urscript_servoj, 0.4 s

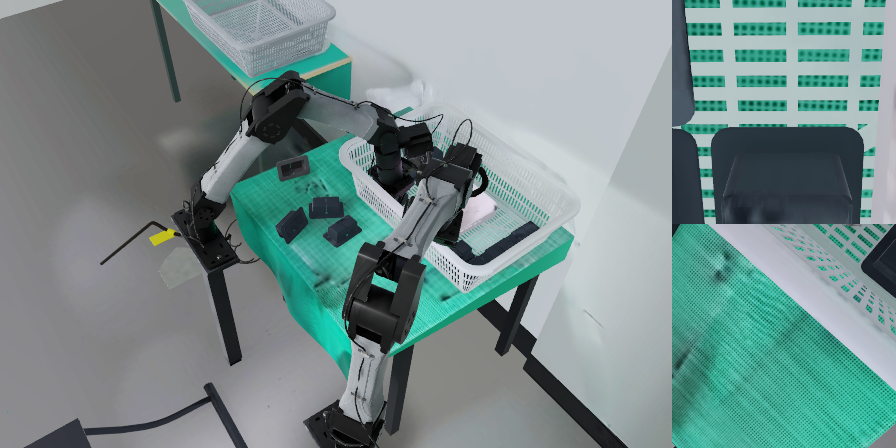R joints 29 101 96 -68 -15 -12, 318 -81 206, 13 37 -92, 70 -69 -18, 63. L joints -21 127 97 -50 -5 -24, 438 157 35, 19 2 -98, 5 -100 -1, 34. Camera -263 -656 1124, 37 56 -74, 84 -55 0
servoj([0.5141, 1.7595, 1.6774, -1.1834, -0.2607, -0.2046]) # right
rq_move(82) # right
servoj([-0.3648, 2.2226, 1.6986, -0.8719, -0.0858, -0.4116]) # left
rq_move(161) # left

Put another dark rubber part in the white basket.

servoj([0.5118, 1.6155, 1.6111, -1.3426, -0.2752, -0.3352]) # right
rq_move(78) # right
servoj([-0.3650, 2.2232, 1.6995, -0.8719, -0.0858, -0.4117]) # left
rq_move(175) # left
